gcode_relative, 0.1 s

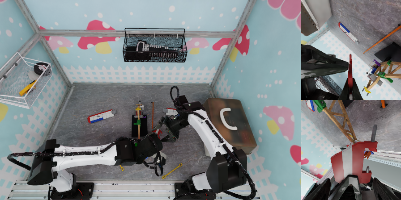R 207 -117 209, -15 73 -66, -52 -63 -58, 69. L 206 -107 199, 72 -41 -55, -11 72 -68, 4. Camera -117 -75 883, 63 -1 -78, 0 -100 1

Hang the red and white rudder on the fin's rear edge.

T1 G91 G1 X-0.9 Y-2.1 Z1.3 A0.0 B0.2 C0.4 S69.7
T2 G91 G1 X0.0 Y0.0 Z0.0 A0.0 B0.0 C0.0 S0.0
